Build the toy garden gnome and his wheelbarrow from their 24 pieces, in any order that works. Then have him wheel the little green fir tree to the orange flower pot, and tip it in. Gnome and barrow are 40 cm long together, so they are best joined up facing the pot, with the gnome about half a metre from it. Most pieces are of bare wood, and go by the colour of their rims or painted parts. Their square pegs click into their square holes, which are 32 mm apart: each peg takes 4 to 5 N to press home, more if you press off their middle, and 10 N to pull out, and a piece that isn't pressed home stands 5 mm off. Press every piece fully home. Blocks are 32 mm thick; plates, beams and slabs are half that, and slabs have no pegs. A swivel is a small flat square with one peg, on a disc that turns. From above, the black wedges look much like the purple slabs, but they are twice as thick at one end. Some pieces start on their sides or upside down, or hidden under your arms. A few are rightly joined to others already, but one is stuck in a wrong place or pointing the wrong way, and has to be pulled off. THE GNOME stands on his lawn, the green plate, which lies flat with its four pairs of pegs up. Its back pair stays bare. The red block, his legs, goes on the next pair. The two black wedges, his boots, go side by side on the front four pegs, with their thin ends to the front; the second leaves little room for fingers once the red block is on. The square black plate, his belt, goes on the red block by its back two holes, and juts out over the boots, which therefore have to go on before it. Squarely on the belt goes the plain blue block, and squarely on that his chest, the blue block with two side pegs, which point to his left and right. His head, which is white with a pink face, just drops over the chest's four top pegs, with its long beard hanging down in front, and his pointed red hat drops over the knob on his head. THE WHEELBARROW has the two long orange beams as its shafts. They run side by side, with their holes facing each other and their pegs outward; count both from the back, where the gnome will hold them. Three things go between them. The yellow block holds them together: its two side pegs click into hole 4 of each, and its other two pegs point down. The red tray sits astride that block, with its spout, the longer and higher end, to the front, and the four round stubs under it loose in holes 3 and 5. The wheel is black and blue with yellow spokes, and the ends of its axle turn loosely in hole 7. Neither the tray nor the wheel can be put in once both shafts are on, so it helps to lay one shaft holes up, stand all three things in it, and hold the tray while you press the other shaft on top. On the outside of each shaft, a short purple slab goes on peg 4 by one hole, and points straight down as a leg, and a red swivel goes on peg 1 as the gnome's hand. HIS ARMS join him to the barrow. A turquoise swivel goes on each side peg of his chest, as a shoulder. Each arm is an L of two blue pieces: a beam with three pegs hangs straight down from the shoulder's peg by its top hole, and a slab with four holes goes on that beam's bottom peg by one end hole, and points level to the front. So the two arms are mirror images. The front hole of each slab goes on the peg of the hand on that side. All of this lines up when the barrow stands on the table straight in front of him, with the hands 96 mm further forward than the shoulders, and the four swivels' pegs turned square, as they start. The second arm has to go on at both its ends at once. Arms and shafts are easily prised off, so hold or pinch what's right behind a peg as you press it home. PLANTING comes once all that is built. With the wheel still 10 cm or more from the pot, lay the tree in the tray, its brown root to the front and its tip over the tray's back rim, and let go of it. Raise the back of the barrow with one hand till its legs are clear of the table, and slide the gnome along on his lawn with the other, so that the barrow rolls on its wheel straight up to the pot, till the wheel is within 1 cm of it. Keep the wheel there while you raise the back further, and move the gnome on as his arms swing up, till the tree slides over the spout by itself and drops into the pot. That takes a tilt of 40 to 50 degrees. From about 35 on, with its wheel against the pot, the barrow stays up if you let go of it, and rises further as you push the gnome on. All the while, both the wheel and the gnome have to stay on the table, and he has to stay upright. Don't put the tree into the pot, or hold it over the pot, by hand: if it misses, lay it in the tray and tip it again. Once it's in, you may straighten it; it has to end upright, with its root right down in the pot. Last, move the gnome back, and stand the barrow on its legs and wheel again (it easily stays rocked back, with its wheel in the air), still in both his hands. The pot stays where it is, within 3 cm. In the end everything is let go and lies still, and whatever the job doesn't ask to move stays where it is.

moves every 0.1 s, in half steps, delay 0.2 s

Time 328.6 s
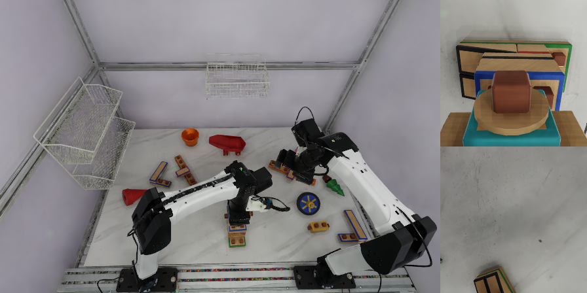C549 R566662360482594529587529461087 L521686328500600498507498400063

R497510508 L509500491500506498490
R497510506 L509498491500506498490
R499508504 L507498491
R498508502 L507498491
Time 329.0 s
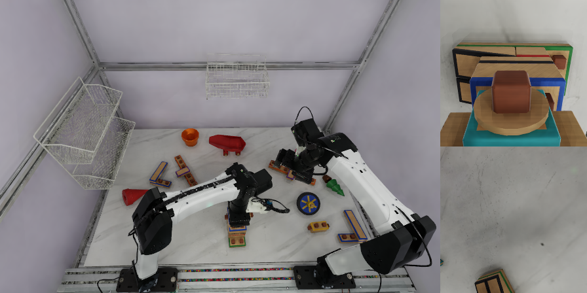C549 R566662361481593530588530462087 L521687328500600498506498400063

R498508502 L507498491
R498508502 L507498491
R498506502 L507498491
R498506502 L505498491
R498506502 L505498493
R498506502 L504498498
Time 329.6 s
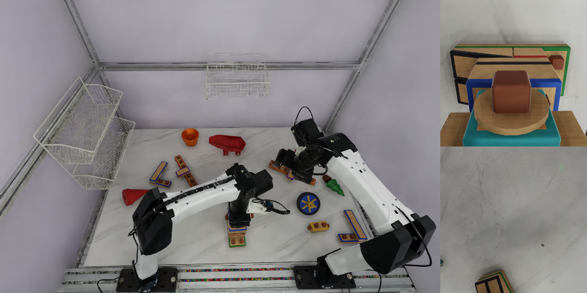C549 R566662361481593531588530462087 L521687327499600498505498400063

R498506502
R500506502
hold
hold
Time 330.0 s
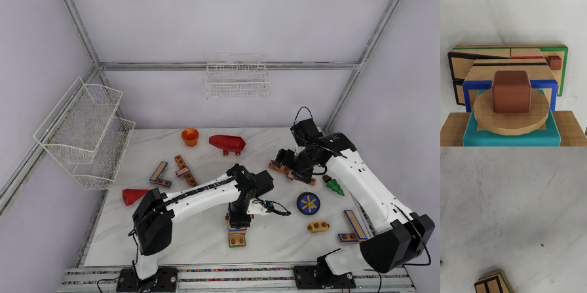C549 R565663361482594530588529462087 L521687327499600498504498400063

hold
L502504500
L500510502
L498516502498498500490
L496522502
L494520503
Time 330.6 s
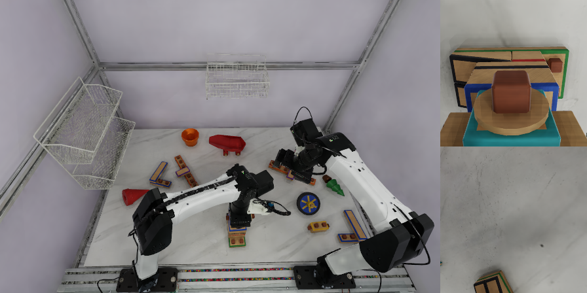C549 R566663362482594530588529462087 L522687327500600498503498400063

L496518501
L496514501
L496510499
L496510499
